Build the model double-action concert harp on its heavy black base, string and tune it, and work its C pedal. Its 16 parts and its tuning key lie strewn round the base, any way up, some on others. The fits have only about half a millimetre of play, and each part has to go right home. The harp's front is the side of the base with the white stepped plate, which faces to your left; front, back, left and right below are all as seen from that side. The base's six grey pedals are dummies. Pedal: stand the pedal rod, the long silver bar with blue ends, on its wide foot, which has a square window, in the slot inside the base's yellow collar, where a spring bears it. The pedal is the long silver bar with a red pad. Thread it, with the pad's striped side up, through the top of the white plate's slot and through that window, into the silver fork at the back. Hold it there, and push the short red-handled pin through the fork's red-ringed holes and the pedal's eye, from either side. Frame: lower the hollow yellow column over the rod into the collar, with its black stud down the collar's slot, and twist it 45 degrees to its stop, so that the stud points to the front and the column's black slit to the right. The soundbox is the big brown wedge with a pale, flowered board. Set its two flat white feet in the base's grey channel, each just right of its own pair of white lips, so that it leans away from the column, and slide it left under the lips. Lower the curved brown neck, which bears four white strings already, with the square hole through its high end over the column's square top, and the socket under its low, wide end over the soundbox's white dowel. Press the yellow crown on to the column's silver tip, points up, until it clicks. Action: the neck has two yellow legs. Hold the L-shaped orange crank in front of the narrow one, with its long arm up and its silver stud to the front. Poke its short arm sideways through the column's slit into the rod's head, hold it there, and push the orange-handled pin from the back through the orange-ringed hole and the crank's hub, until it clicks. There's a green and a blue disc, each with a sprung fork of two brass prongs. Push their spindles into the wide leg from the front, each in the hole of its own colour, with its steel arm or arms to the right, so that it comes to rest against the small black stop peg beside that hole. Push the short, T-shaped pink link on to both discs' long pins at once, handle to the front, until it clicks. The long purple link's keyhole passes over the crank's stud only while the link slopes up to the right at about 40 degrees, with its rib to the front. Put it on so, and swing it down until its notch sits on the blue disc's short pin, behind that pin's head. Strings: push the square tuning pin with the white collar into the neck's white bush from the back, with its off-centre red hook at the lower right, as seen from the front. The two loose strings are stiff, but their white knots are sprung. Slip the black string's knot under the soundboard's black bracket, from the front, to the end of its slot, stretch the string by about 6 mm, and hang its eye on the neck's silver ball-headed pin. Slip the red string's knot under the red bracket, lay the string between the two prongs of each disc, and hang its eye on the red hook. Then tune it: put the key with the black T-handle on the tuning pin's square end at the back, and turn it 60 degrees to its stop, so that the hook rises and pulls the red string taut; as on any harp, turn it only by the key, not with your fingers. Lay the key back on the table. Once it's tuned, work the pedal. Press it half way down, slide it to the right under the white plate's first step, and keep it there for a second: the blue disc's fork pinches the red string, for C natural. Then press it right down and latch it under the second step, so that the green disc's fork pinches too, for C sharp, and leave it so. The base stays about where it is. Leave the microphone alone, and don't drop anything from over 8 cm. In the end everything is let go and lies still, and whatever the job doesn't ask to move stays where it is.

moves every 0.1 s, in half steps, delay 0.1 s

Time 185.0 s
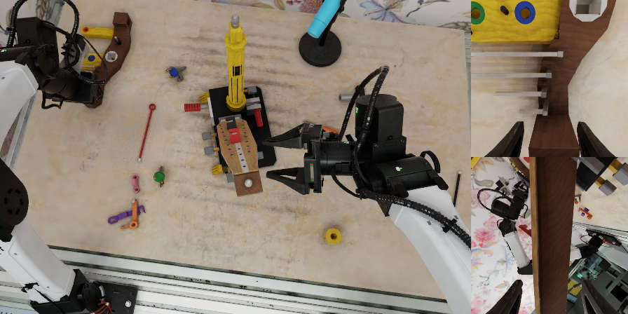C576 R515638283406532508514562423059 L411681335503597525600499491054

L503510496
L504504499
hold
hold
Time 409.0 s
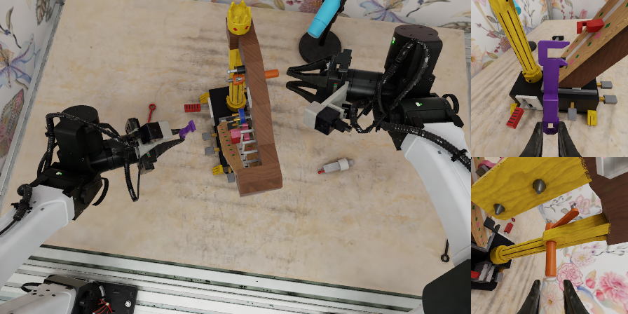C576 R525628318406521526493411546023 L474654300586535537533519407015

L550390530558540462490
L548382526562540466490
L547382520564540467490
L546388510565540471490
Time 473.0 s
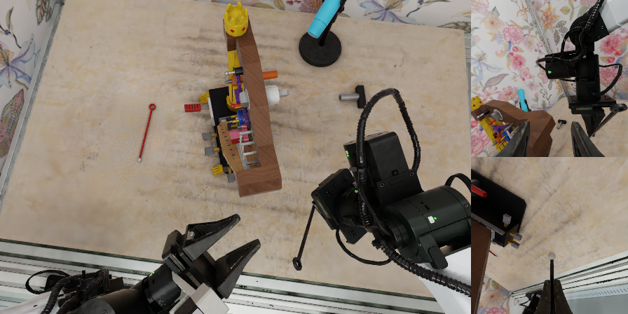C576 R538646264470594515555530422003 L507607249581480555558539429042

R496492497498510500497 L518542471476502501500
R502494500498508500497 L519536473480502501500
R502494502 L515530476484502500500
R501494504 L512520482488500500500
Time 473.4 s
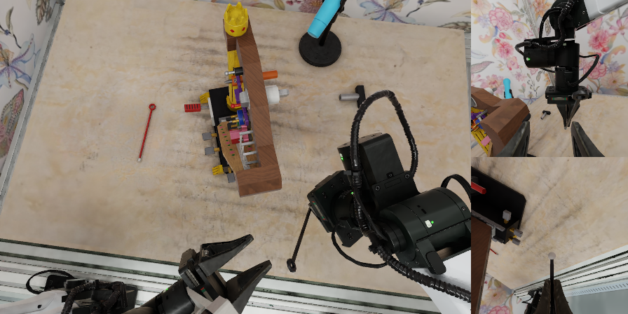C576 R537645262470594514553529420003 L511614243583488554555532423042

R501494504 L508512487492502499500
R501496504 L509508489494502499500
R502496502 L511506489496504501500
R502498502 L512506486
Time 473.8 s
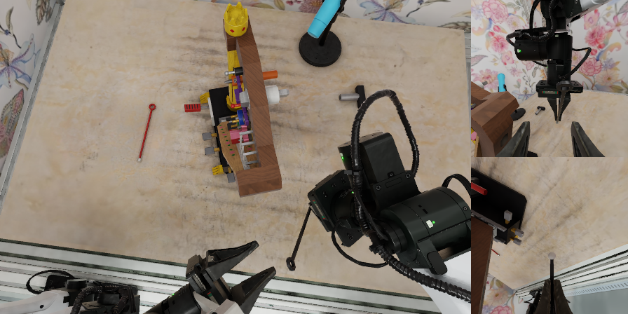C576 R537644263470594515552529419003 L512617242584491554554530421042

L512504484498504500500
L514500484498506498500
L508494487
L507488491
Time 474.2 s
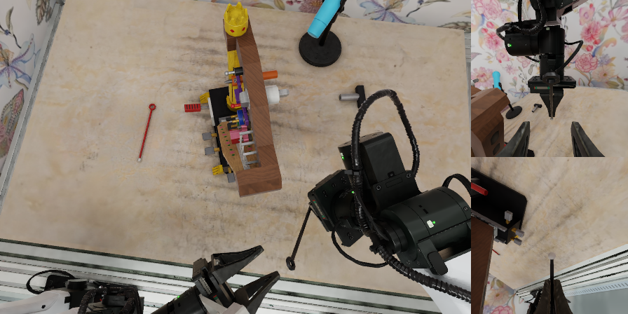C576 R536644263470594515551529419003 L514620240585494553552531420042

L505484491
L503484494
L503484494
L503484494
L503484494
L503484496
L502486498
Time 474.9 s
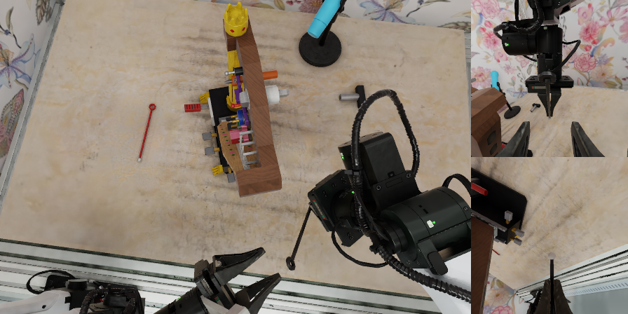C576 R536644263470594515551529419003 L515620239585494552551530420042

L500490500
L500496500
hold
hold
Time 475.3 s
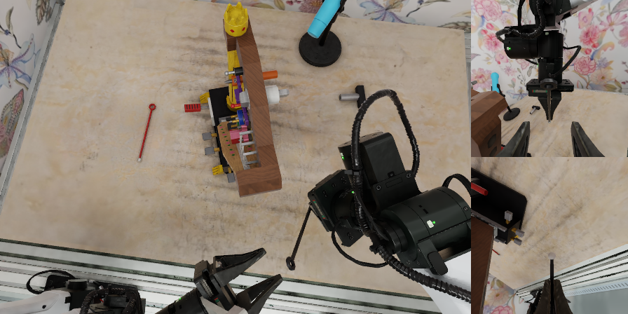C576 R536644263470594515551529419003 L515618239585492552552529419042

hold
hold
L509498509
L517496520502500502500
L523496523
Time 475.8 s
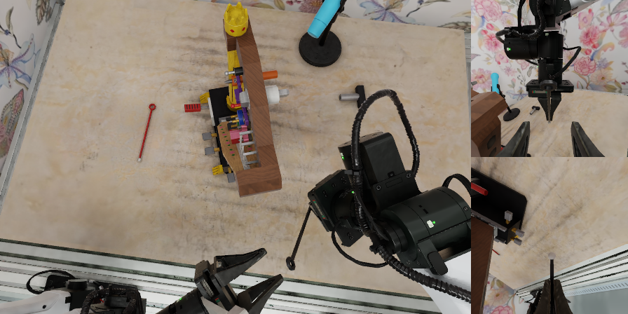C576 R536644263470594515551529419003 L516618239585492552552529419042

L524496525
L523498519
L520496517
L514498512
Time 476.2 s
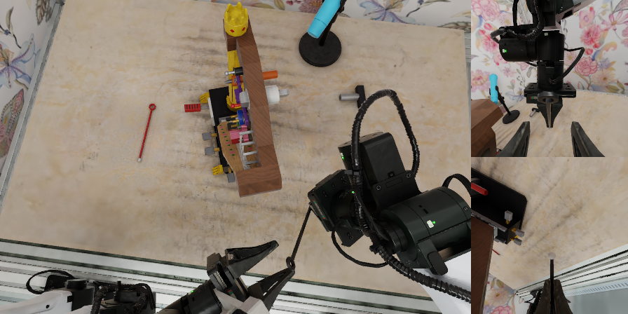C576 R536644263470594515551529419003 L520618242585492552552530420042

L512498513
L512498513
L512496515
L512496515
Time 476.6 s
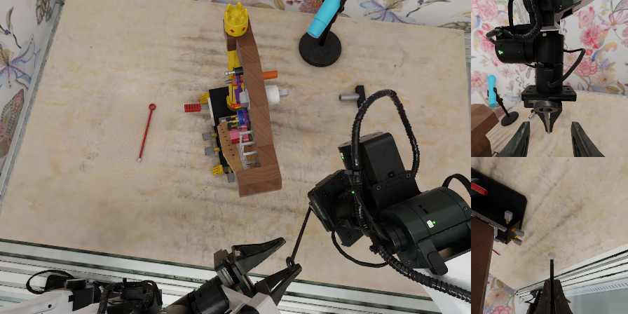C576 R536644263470594515551529419003 L522618243585492551551530419042

L512498517
L510500515
L506500511
L501500508
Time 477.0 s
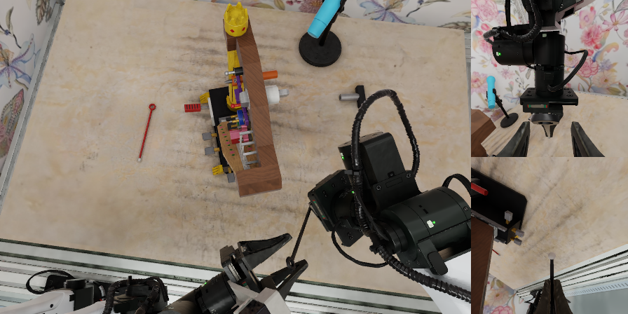C576 R536644263470594515551529419003 L524617244585492551551530419042

L501498508
L499500508
L499500508
L499502506
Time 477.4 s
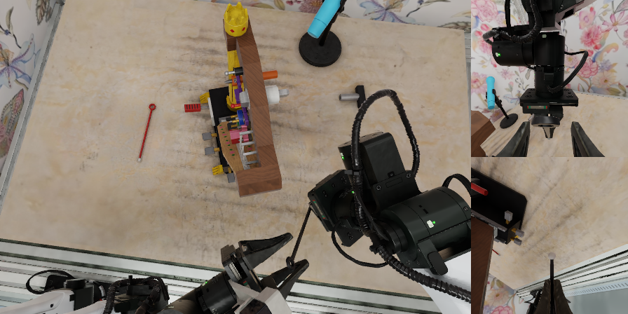C576 R536644263470594515551529419003 L524617245586492551551530419042

hold
hold
hold
L500502502500500500460
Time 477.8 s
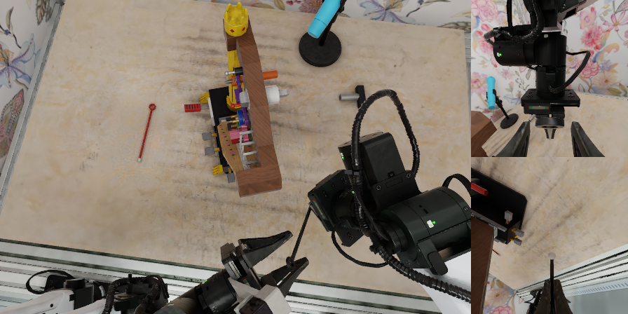C576 R536644263470594515551529419003 L524617245586492551551530419042

L500502502500500500460
L500502500500500500481
hold
hold
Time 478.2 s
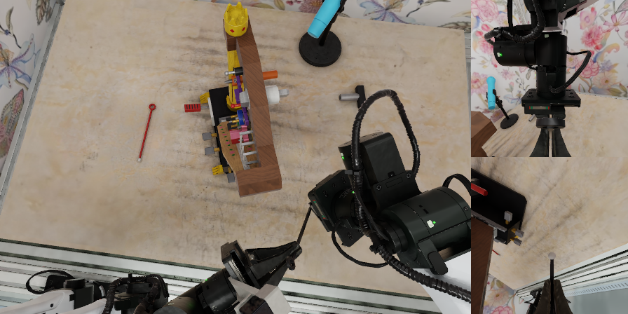C576 R537644263470594515551529419003 L524617245585492551551530419003

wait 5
R498500500502500500514
R498500500500500500512
R500500500500500500509
hold
hold
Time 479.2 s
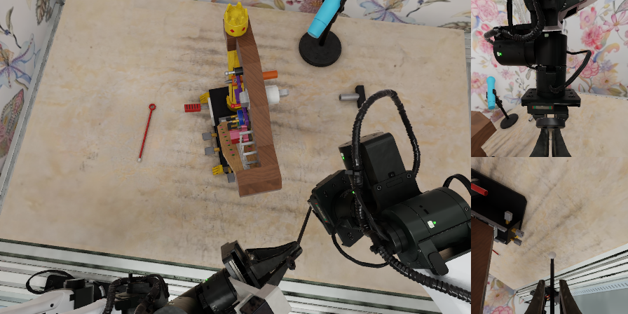C576 R537644263470594515551529419014 L524617245585492551551529419004

hold
R504490497
R510480497
R514464496
R517454490
R519452487
R520456483
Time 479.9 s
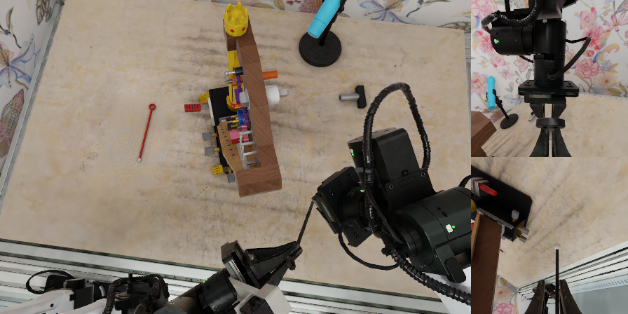C576 R538638263470594517551531420014 L524617245585492551551529419004

R514476482
R508492485494498499500
R504504487494498499500
R501504492
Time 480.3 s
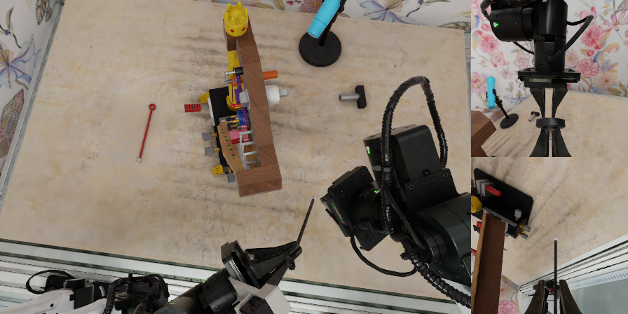C576 R540633262470594517551530419014 L524617245586492551551530419004

R501502496
R499502496
hold
hold
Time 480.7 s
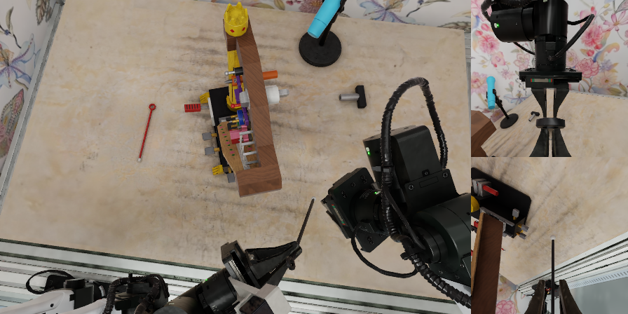C576 R540633261471594516551530419014 L524617245586492551551530419004

hold
L498500502503500504497
L496502503503500508497
L497502504505500509497
L497502504508502513497
L497500504508502515497
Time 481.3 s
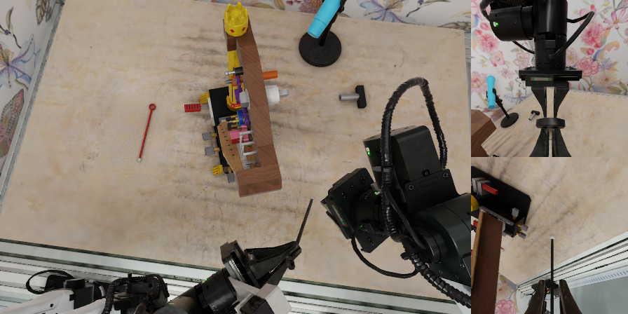C576 R540633261470594515552530420014 L524618246586493551551531419004

L497498504508504515497
L498496502510504515497
L499492504510504513497
L501488504510504515497
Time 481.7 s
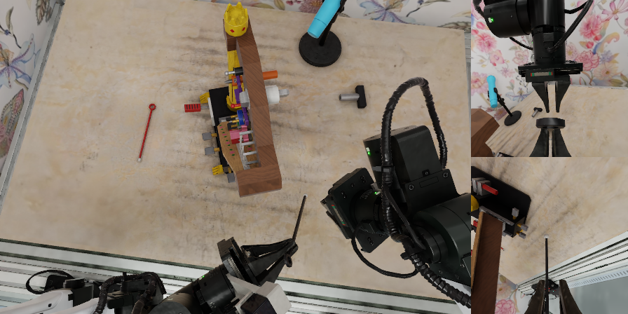C576 R540633261470594515552530420014 L523619246586497550548536420004

L501482504512506515497
L501474506512506513497
L501472506512506513497
L503470508514508514497
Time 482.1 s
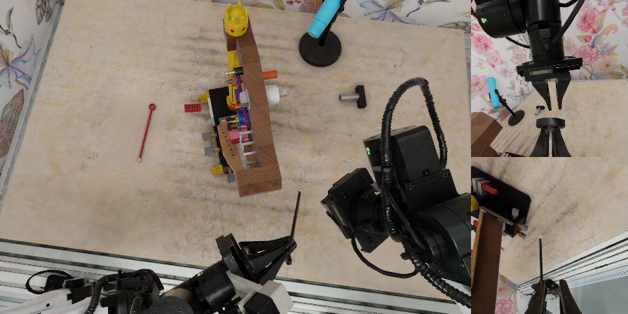C576 R540633261470594515552530420014 L522619247587501549544542421004

L503468510514508516497
L504458516514510514497
L506448517512512515497
L507442519507514509497
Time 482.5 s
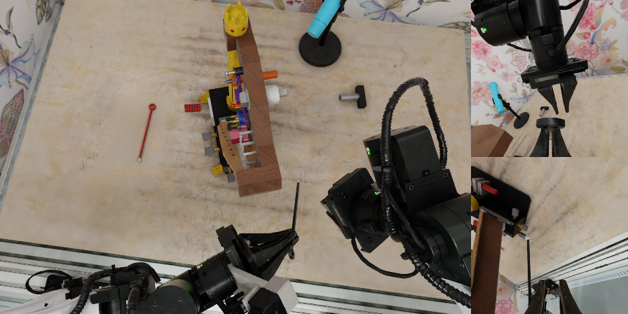C576 R540633261470594515552530420014 L523615250588504547539549422004

L504440516503518506497
L500440514498518500497
L496438515496518497497
L492428517493518491497
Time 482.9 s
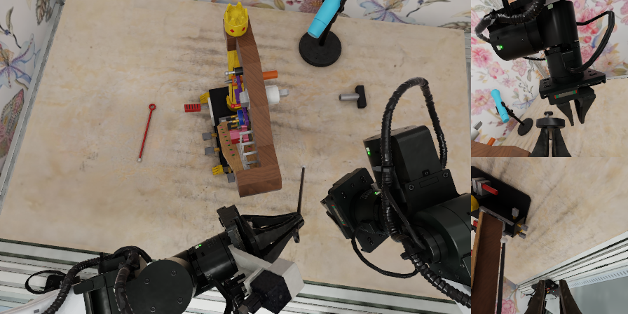C576 R540633261470594515552530420014 L523607255590505543535550421004

L487420520492516487497
L483414522496514484497
L479412521498514484497
L477412523502512486497
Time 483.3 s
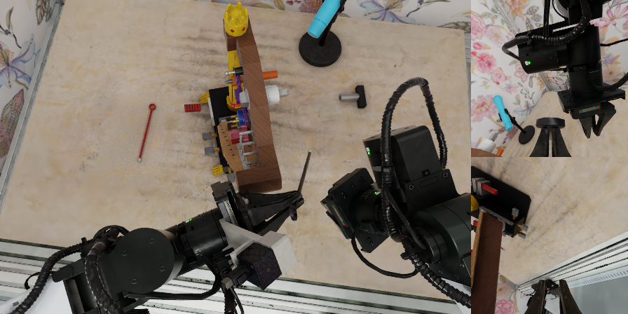C576 R540633261470594515552529420014 L521597261592500539535546418004

L475412524506510487497
R478492487501494496500 L475414524511508489497
R456482474503486494500 L475418525513506492497
R437470464507480491500 L477428527513504494497
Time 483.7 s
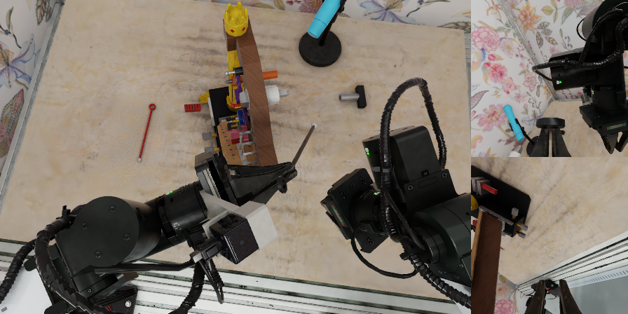C576 R539633260470594515553529420014 L517585268592492538537546419004

R435462466511482490500 L481438527514502498497
R448464477513488490500 L487458522512502500497
R464476487511494489500 L489468524513500504497
R475484495509498489500 L487472524513498504497
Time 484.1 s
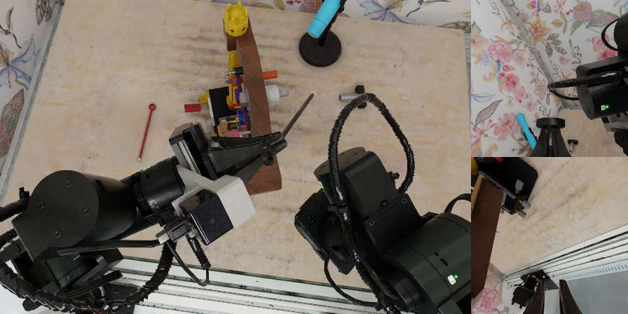C576 R528628254471594515565531430014 L513575273591486538540550423004

R482488502509502491500 L487470524513496504497
R484488504509502493500 L488472518513496504497
R486488504509502493500 L490476515511498505497
R487488506509502495500 L492480513509498505497
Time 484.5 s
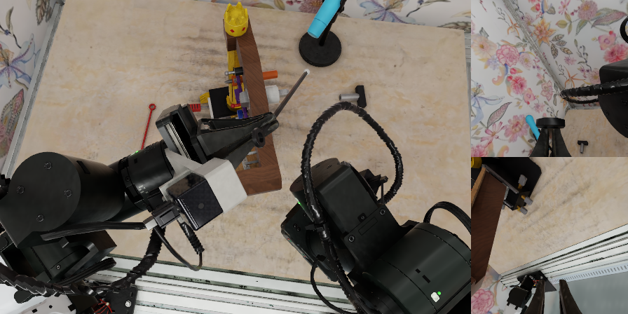C576 R524627252474595517567530433014 L511571276591484539541554427004

R489488506507502495500 L494482515509498505497
R489490506507502495500 L496484513507498505497
R489488506507502495500 L494484513506498503497
R488490504506500497500 L493484511506498503497
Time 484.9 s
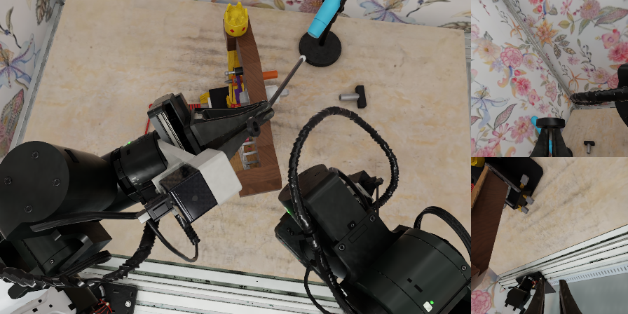C576 R523627252476595519569530434014 L510569278590483540542557429004

R493490505506502497500 L495488509
R497492506 L499488504
R497492506 L500492502
R497492506 L500492502
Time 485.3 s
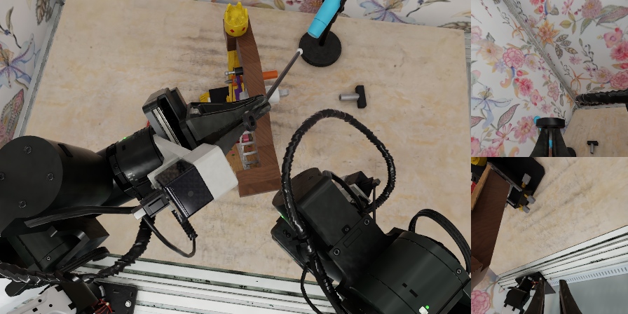C576 R522626252477595520569530435014 L509569279590483540542558430004

R497492506 L501492504
R497494506 L501492504
R499498504 L500494502
hold
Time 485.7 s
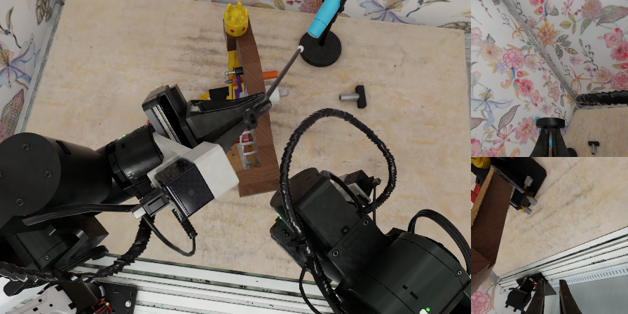C576 R522625252477595521569531434014 L509568279590483540542559431004

hold
hold
hold
hold
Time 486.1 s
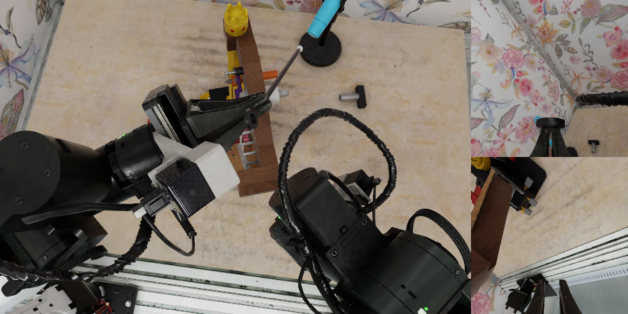C576 R522626252478595522569531434014 L509568279590484540541559431004

R486494498506496497500 L483484522510492503497
R471490496511494492500 L467470543521486507497
R467488496513494492500 L462466547523484509497
R470492502515498490500 L458474550522482513497
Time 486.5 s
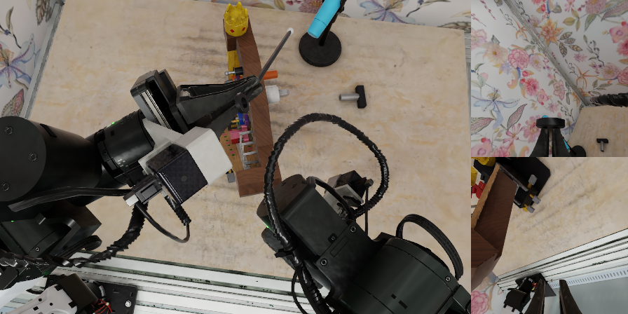C576 R518624251479595524572532438014 L506565284588483544544564436004

R477494507517500488500 L456488552521482519497
R481494509517500490500 L462498549515482520497
R483494508517500490500 L458518552505486522497
R485494510519500489500 L458534552493488525497
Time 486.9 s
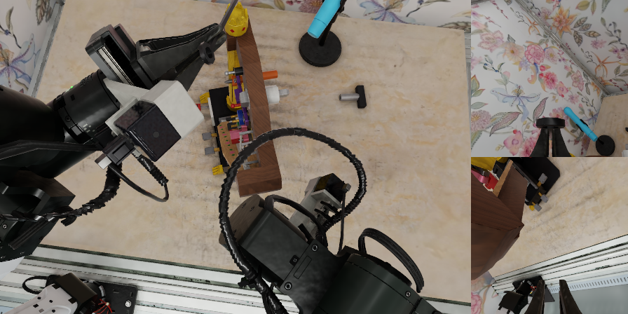C576 R513624251482594530575532443014 L498560293584483551546573449004

R483494510519498489500 L457542554487490524497
R480496513520496487500 L460558546475496524497
R476498515522496485500 L466576535465504523497
R468498518526494482500 L473588524454510518497
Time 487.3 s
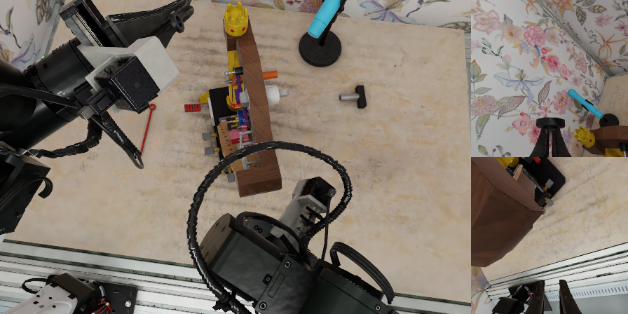C576 R510623251487592537579532448014 L489564302581495558541575448004

R466500521528494480500 L480594517450516515497
R467500525529494478500 L489594506445518509497
R469500526531494478500 L494592499442520506497
R473500528529494478500 L499590492440520502497
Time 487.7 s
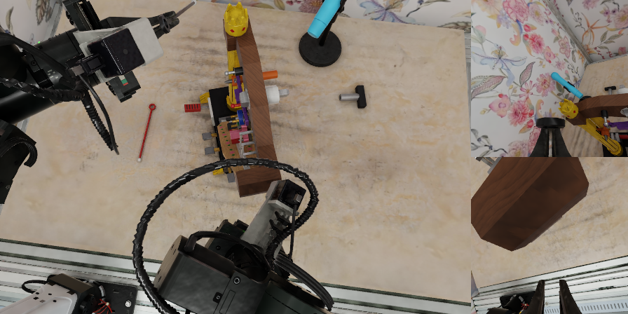C576 R503624252494588546585529456014 L484576307583514554534564431004

R478500529529494478500 L500588488439520500497
R478500531527494478500 L502588486439518500497
R478502531527494476500 L502588484439518498497
R478504531525496476500 L506590483439518498497
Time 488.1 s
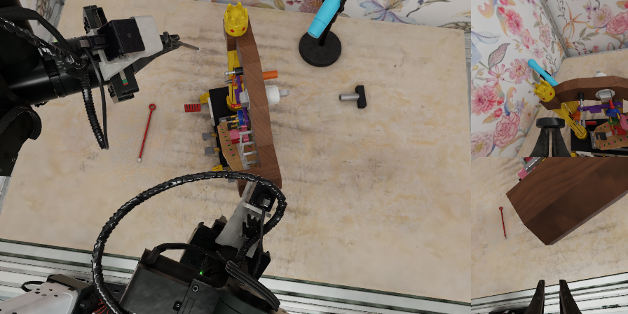C576 R498626255501583556589525462014 L483589308586529542527544414004

R478506531525496476500 L506592483439516498497
R480508535523496477500 L510590483443514497497
R480510535523496475500 L512588480447512499497
R474520546527500472500 L512576482455508498497
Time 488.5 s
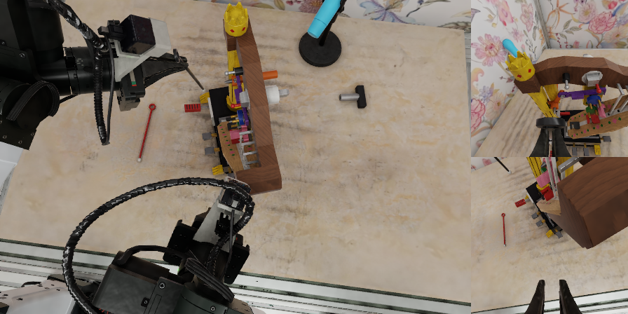C576 R494628259508576564592519466014 L484603308588539528522520405004

R469532555530504470500 L512574484460506499497
R468544563531508474500 L510558485470504500497
R471548568530514480500 L508540485478504499497
R473544570530516486500 L508524483484504498497
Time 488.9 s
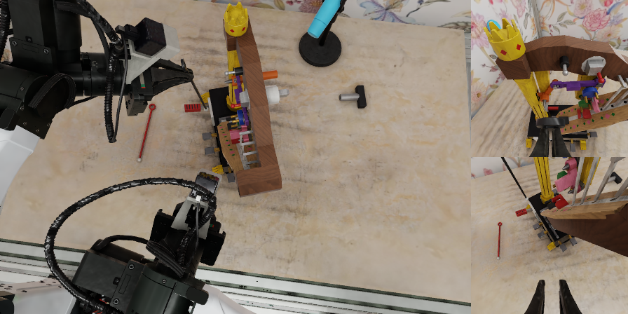C576 R488635266519567572594509467014 L484610308587543522521508402004

R483522555526514495500 L508518483486504498497
R489526556523518503500 L518520483488504498497
R490530562523522509500 L526522484488504498497
R483542571524526513500 L533522488490504497497
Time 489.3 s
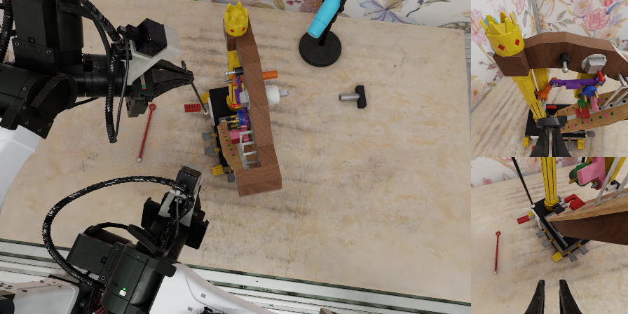C576 R483642272525559577592510462014 L485612308587544521521505402004

R483556571522528517500 L539516491494504497497
R486556564520526517500 L536514495
R491542554519522520500 L530516500
R495520541516516516500 L520516501
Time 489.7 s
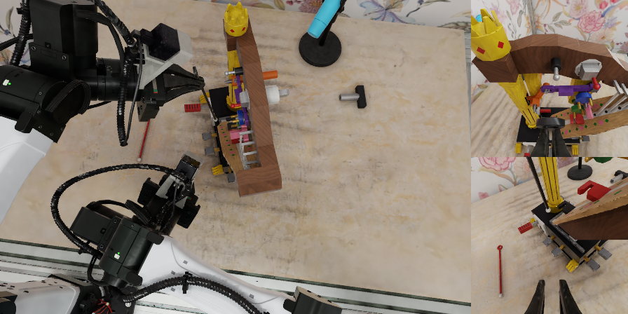C576 R480652282530555578586520453014 L489613306589543518519502402004

R497514535514514514500 L514516502
R496514533514514514500 L510514503
R498520533512514513500 L508514503
R504524530509512509500 L508514501
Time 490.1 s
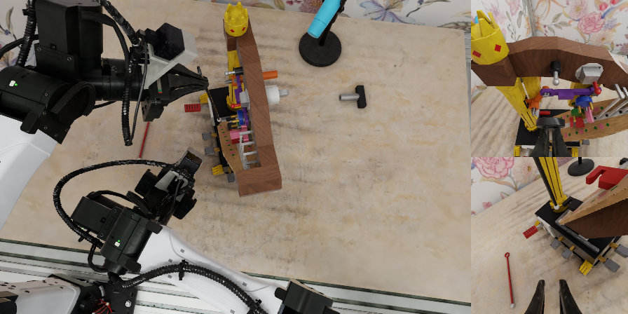C576 R477654286530553579580531449014 L490613307589543518519501402004

R505520526507510507500 L508514501
R505516524507510507500 L506512501
R503518524507510505500 L504508501
R503520524507510505500 L502504502
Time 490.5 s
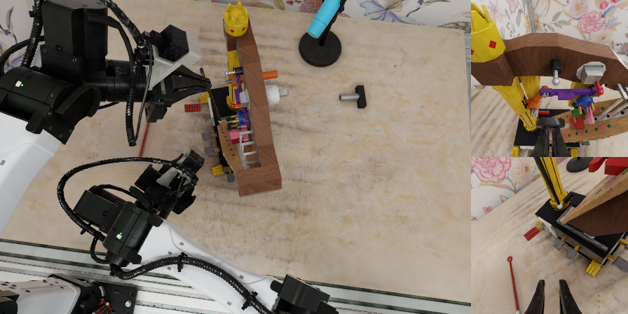C576 R477657288530553579577536447014 L491614307588543518519501402004

R505520522504508503500
R510514517504506501500
R510508515504506499500
R510508511
